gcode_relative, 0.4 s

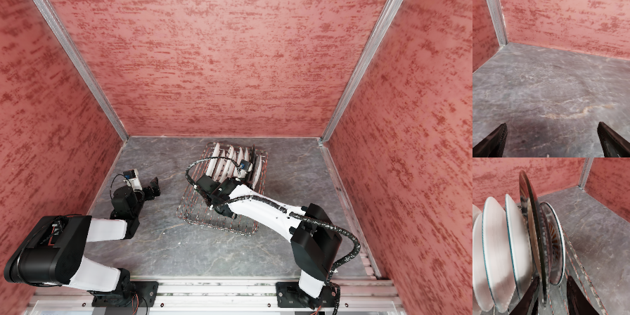R 334 -105 180, 74 -46 -50, -50 -86 6, 26. L 389 328 91, 94 12 -31, 15 -98 9, 93. Camera -53 -61 799, 63 -1 -77, 0 -100 1

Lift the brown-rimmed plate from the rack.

T1 G91 G1 X7.4 Y-3.8 Z-5.1 A0.1 B0.3 C0.1 S25.8
